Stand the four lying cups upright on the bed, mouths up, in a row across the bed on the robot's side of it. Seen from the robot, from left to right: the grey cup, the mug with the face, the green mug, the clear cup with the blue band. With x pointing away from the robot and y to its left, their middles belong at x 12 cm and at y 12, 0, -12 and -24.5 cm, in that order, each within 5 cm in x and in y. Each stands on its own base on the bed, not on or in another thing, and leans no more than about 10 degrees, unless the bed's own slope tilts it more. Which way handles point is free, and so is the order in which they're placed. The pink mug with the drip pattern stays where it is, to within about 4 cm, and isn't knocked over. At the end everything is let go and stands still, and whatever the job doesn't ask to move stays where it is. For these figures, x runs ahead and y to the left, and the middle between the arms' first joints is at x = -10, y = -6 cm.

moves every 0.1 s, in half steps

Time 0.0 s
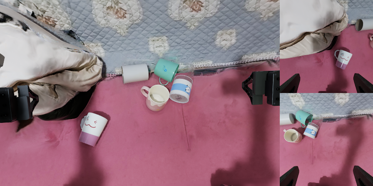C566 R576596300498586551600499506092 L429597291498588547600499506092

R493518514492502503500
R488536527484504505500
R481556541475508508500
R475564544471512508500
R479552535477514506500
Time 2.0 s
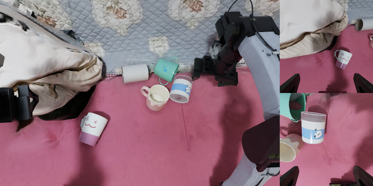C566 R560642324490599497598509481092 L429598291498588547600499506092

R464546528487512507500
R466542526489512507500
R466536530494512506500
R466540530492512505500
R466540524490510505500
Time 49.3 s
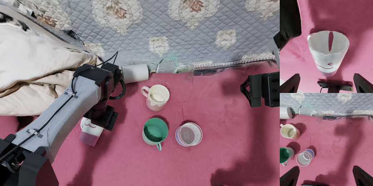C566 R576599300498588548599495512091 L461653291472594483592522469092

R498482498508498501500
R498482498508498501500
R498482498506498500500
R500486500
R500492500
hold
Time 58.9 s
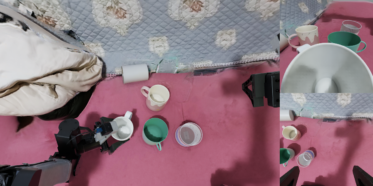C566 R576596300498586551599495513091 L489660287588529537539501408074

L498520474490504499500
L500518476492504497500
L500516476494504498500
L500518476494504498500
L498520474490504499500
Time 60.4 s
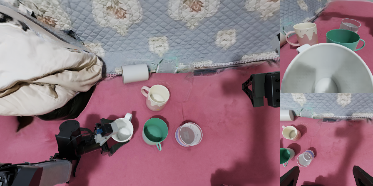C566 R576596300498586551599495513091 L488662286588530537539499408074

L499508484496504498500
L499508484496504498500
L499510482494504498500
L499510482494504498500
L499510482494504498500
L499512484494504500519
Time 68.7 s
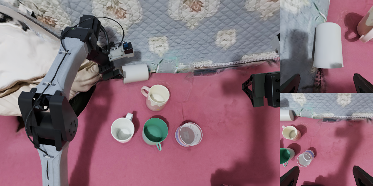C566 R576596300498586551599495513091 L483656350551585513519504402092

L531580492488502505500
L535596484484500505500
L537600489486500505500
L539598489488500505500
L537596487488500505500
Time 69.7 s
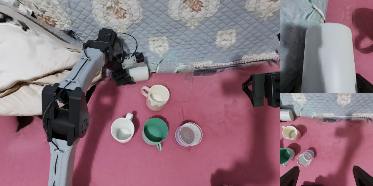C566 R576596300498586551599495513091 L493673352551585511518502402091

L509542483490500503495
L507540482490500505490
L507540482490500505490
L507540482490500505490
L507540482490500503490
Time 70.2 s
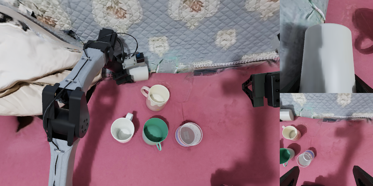C566 R576596300498586551599495513091 L493674352551585511518502402079

L507540482490500503495
L507540482490500503495
L505500488494500502495
L500462496496500500505
L493428491502502506500
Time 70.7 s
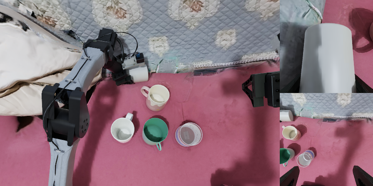C566 R576596300498586551599495513091 L492672350550586507518497402079

L488398495511506511500
L492412505517506509500
L499416518524506506500
L505430520522506502500
L507444517518506499500
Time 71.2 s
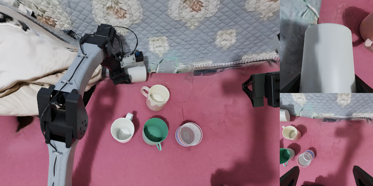C566 R576596300498586551599495513091 L490667348546589506518497402079

L507448515516504499500
L507448515516504499500
L507448515516504499500
L507448515516504499500
L509448515516504499500
L509448515516504499500
L509452513514504497500
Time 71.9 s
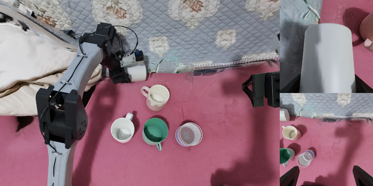C566 R576596300498586551599495513091 L490665348545589507518499402079

L509460513512504499500
L507464511510504499500
L507464511510504499500
L508470507508504499500
L508472507508504499500
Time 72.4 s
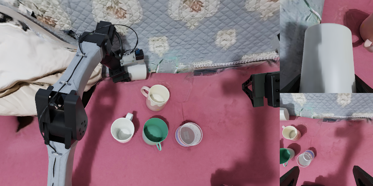C566 R576596300498586551599495513091 L490664349545589509517501401079

L508472507508504499500
L508472507508502499500
L508472507508502499500
L508472507508502499500
L508472507508502499500
L508472507508502499500
L508472507508502499500
L508472507508502499500
L506474506508502499500
L504478504506502498500
L502486504
L500496502
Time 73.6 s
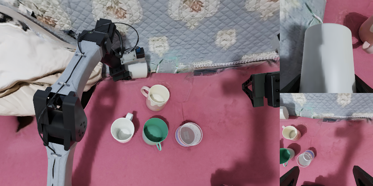C566 R576596300498586551599495513091 L491661349546588511516504401079

hold
hold
L494484494506504506500
L487470487511508515500
L478452474514512525500
L470450464516514531500
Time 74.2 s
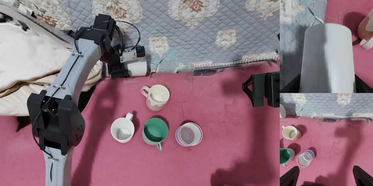C566 R576596300498586551599495513091 L490653348541590517512513402079

L463462449515518537500
L458474443513518543500
L454482439513520547500
L452486436513522549500
L449492432512522551500
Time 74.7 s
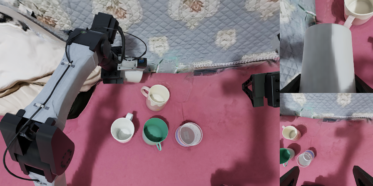C566 R576596300498586551599495513091 L485642337521595524494526404079

L447494434512522551500
L441500434510520551500
L437502433510520553500
L431506433508520553500
L429508433508520555500
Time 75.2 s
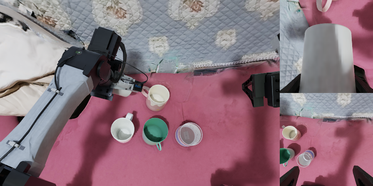C566 R576596300498586551599495513091 L477636323499594534472532409079

L429508433508520555500
L429510431508520555500
L429510431508520557500
L429510431506520557500
L431514431506520557500
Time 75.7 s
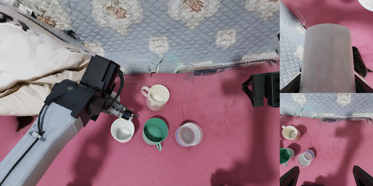C566 R576596300498586551599495513091 L467633308480587545450530419079

L433514431506520557500
L439520426506520557500
L445522424508522557500
L453532423508522557500
L457538425508522557500
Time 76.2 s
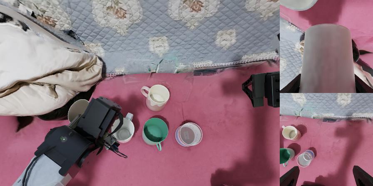C566 R576596300498586551599495513091 L461635292467575558429521432079

L459550429508520555500
L459556433510520555500
L463544455507512543500
L466550468505508538500
L472556476506506532500
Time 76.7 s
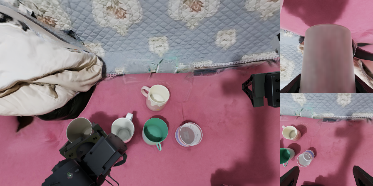C566 R576596300498586551599495513091 L459644281462563568417510445079

L470564472504506532500
L471556480502502526500
L473548488502500522500
L476544492501498520500
L475542490497498520500
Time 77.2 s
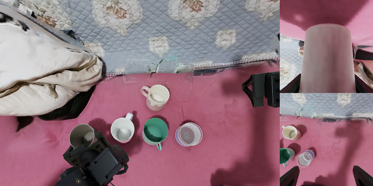C566 R576596300498586551599495513091 L458652279462558572415508448079

L475538488495498520500
L477534488495496520500
L477536490495496520500
L477536490497496516500
L475536490497496516500
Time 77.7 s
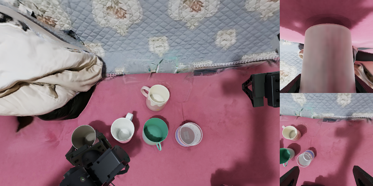C566 R576596300498586551599495513091 L458656279461558571415506448079

L473532490497496516500
L473528488497496518500
L473522488497496518500
L475520490495496518500
L475518490497496516500
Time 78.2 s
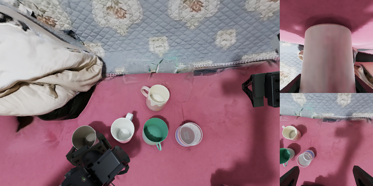C566 R576596300498586551599495513091 L458657279461558571415506448079

L475518490497496516500
L475518490497496516500
L475518490497496516500
L475518490497496516500
L475518490497496516500
L475518490497496516500
L475518490497496516500
L475518488497496516500
L475518488497496516500
L479512490497496514500
L480512493497496512500
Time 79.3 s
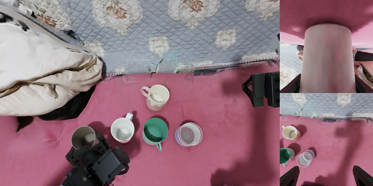C566 R576596300498586551599495513091 L457658279459557571415504448079

L482512493497498512500
L483512491495498510500
L483512491495496510500
L482512493497496510500
L484512493497498510500
L483512491495498510500
L482512493497496510500
L482512493497496510500
L483512491497498510500
L483512491495498510500
L483512491495496510514
L482512493497498510513
L484512493497498510508
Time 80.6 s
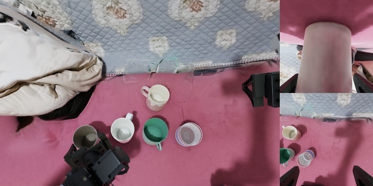C566 R576596300498586551599495513091 L457658279459557571415504448091

L483512491495498510500
L483512491495498510500
L483512491495496510500
L489502483495498510500
L498492476495498510500
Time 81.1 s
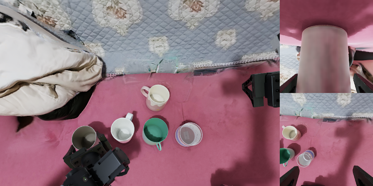C566 R576596300498586551599495513091 L456659276458558570414499449091

L510472473
L522450477508494497500
L528432476513490491500
L528422474515488489500
L530414474513480481500
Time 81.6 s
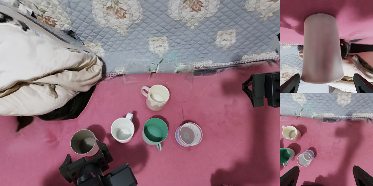C566 R576596300498586551599495513091 L459647268455558568413491451091

L530410474514474473500
L525424484509466465500
L519444493503458458500
L508466507497456460500
L497480516492456465500
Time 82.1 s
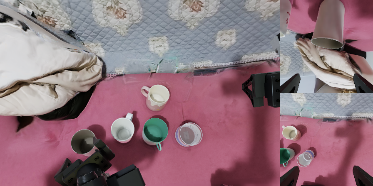C566 R576596300498586551599495513091 L462632267455565561425510435091

L488492523488458469500
L488498529486462469500
L487502535484466469500
L485506537482472471500
L492508526483484481500
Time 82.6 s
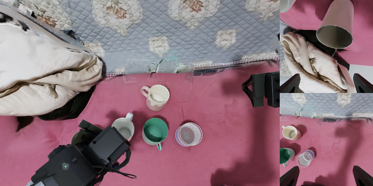C566 R576596300498586551599495513091 L457630275456577547449522417091

L495510520483488485500
L494510522485488485500
L492508526489486483500
L497506520491490487500
L499506516491494489500
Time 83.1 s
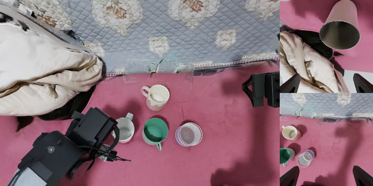C566 R576596300498586551599495513091 L455631278460583539459522412091

L499506518491494489500
L495506518493492489500
L495506520493492487500
L497506518493492489500
L501504514493496491500
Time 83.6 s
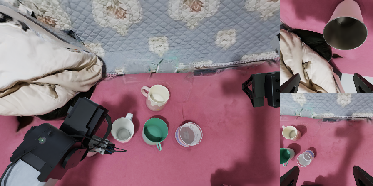C566 R576596300498586551599495513091 L453631281463586536464522409091

L503504508494498496500
L504504506496498496500
L503504508
L503504508
L502502506
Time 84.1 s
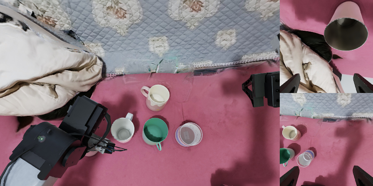C566 R576596300498586551599495513091 L453631281464586535465522409091

L502502506
L502504506
L502504506
L502502506
L502502506
L502502506
L502502506
L502502506
L500504504
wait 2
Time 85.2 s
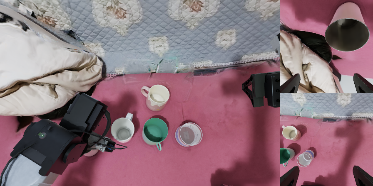C566 R576596300498586551599495513091 L453632282465587534466522409091

hold
hold
hold
hold
hold
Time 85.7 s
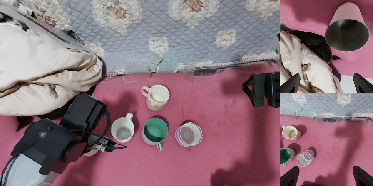C566 R576596300498586551599495513091 L453632282464587534466521408091

hold
hold
hold
hold
hold
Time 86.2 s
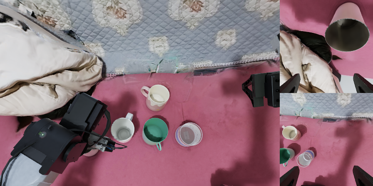C566 R576596300498586551599495513091 L453632282465587534466521408091

hold
hold
hold
hold
hold
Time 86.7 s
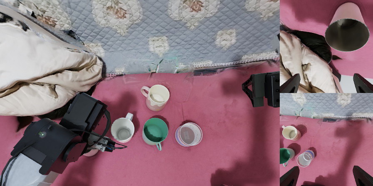C566 R576596300498586551599495513091 L453632282465587534466521408091

done
